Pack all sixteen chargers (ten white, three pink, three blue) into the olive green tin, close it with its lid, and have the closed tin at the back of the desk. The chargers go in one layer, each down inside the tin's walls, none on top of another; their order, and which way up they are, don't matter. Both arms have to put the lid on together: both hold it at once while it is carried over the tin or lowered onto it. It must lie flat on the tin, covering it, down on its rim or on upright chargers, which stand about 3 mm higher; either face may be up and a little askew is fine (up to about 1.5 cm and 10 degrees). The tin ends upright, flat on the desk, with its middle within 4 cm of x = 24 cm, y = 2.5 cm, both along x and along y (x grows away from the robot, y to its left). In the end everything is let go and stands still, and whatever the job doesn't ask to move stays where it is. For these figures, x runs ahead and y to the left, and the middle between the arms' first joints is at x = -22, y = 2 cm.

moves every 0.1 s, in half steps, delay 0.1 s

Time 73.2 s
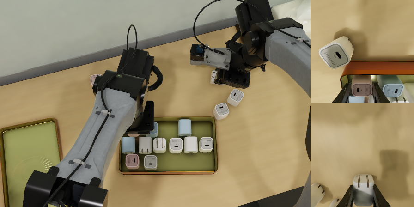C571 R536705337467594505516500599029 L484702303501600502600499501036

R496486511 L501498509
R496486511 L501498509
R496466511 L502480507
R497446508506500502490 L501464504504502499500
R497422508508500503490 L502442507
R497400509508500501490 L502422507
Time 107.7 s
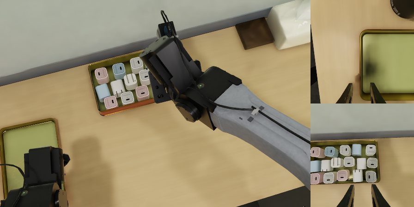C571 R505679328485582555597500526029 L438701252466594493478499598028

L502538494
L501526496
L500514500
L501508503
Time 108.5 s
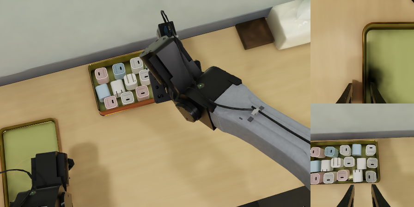C571 R505679328485582555597500526029 L439708251466594492478500598028

hold
hold
L499494508504500499472
L499486516506500500472
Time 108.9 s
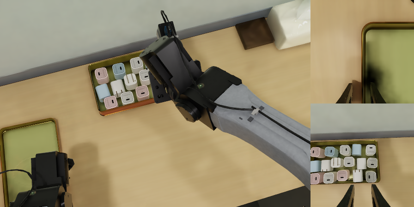C571 R505679328485582555597500526029 L438708251466594493478500598018

L499486516506502500492
L499486516506502500500
L499486516506502500500
L499486516506500500500
L499486516506500500499
L499486516506500500499
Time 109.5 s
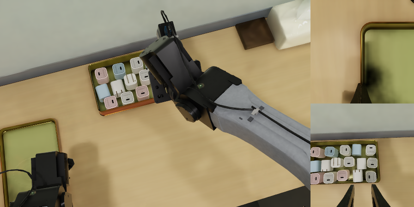C571 R505679328485582555597500526029 L438708251466594493478500598002

L502470511508502501499
L506454502506502500499
L512432515506514500499
L518416534506528500499
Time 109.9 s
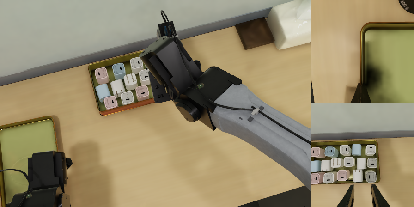C571 R505679328485582555597500526029 L439701251466594495479498598002

L531414557506554502499
L542420567504576501499
L543452578499590504499
L540480586494596504499
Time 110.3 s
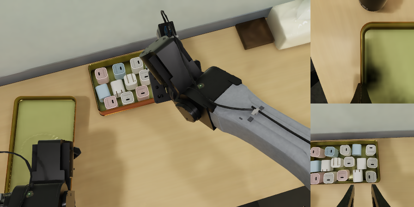C571 R505679328485582555597500526029 L444689260465594508506494600002

L533496594492600506499
L529500599489604507499
L526498608489606507499
L526498617489608507499
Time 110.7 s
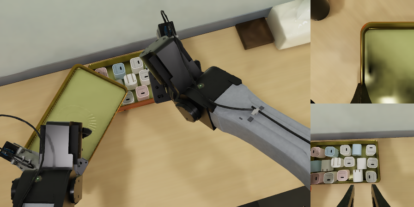C571 R505679328485582555597500526029 L448687276470592524551494586002

L523500624492608506499
L522500628492608506499
L520510608492592504499
L519522585495576502499
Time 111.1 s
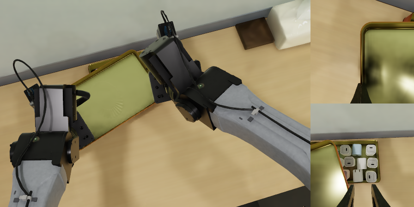C571 R505679328485582555597500526029 L450686297482592534587498550002

L517536537492550499499
L513542506491530497499
L510530497493516496499
L506524496495508496499
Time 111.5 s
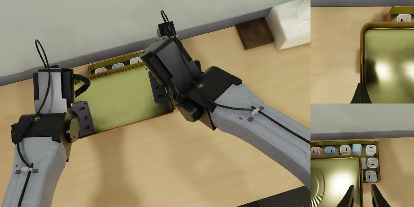C571 R505679328485582555597500526029 L451689303489593535596501527002

L504526493495504496499
L504526493495502496499
L503526491493502496499
L503526491493502496499
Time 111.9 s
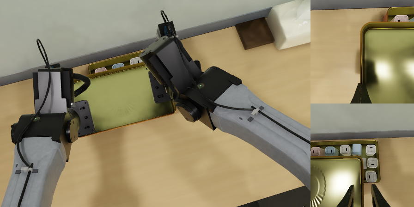C571 R505679328485582555597500526029 L452689304489593536597501525002

L503524491493502496499
L503518492
L503508497
hold
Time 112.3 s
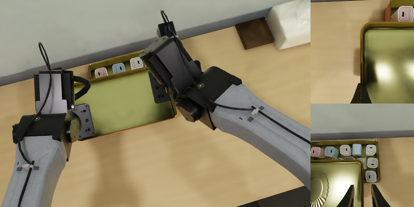C571 R505679328485582555597500526029 L452692302491594533597501525002

hold
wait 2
R501522496 L499500497
R502546494500504500500 L500502494498500499499
R505562491 L500502494
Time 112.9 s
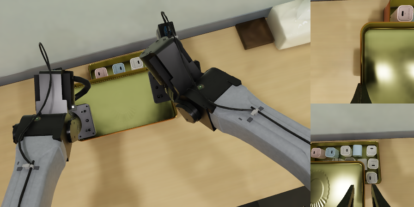C571 R505680329484582556597501526029 L452692302492594533597500524002

R506562494 L502500494
R508542496 L501500496
R509526499 L499500496
R506512500 L499500496
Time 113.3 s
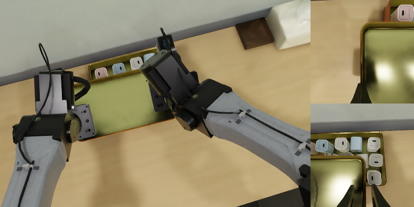C571 R505690327485583554597501526029 L452692302492594533597500524002

R506506502 L501500496
R506504502 L499500496
R504500501 L499500496
R504500501
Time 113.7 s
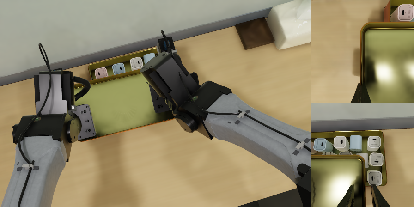C571 R505691327485583554597501526029 L452692302492594532597500524002

R504500501
R504500501503502499471
R504500501503502499471
R503500503501502498492
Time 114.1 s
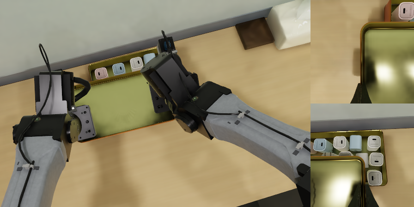C571 R505691327485583554597501525005 L452693302492594532597500524002

R503498503
R503498503 L502496501
R503498503
R499482527506500502498 L505482527506500500499
R496466549509500505498 L510468552510498501499
R506468576509498505498 L522468577510498501499
R516470596508496503498 L533474596509496499499
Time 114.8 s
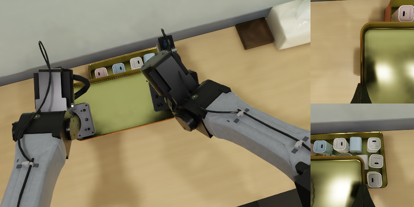C571 R505690329485582555597501525002 L452691304491594533597501524002

R524484601506494502498 L543488597507494498499
R526492602504492501498 L546496594505492498499
R522492584504492501498 L539496577505492498499
R515490568506492502498 L534494562507492498499
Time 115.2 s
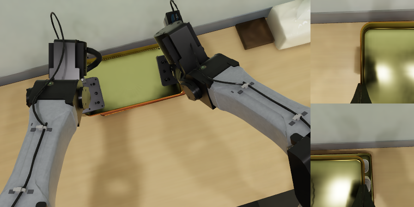C571 R510690344485581556597501526002 L457691318491594533597500525002

R512514534502494501498 L521514531503494499499
R512540508496496499498 L516536510498496499499
R512546502 L511542504
R511548498 L513544498
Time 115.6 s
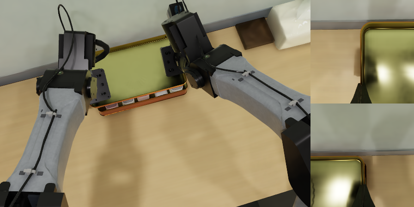C571 R511694348483581556596501527002 L458695322490594533596501527002

R511538498 L513534500
R513526500 L512526502
R513518500 L513516505
R512514502 L511514504
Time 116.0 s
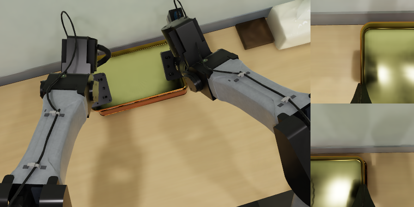C571 R511697348483582555596501528002 L458698321490594532596501527002

R512512502 L511512504
R512512502 L511512504
R510512501 L511512504
R510512501 L511512504
R508508501 L509508503
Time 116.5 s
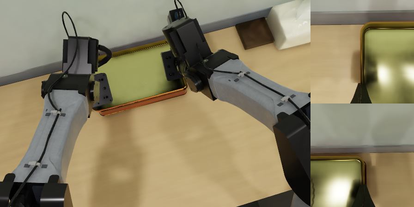C571 R512697348484582555596501528002 L459699322490594532596501527002

R505508498 L506506502
R503508497 L502504501
R501506496 L502504501
R501506496
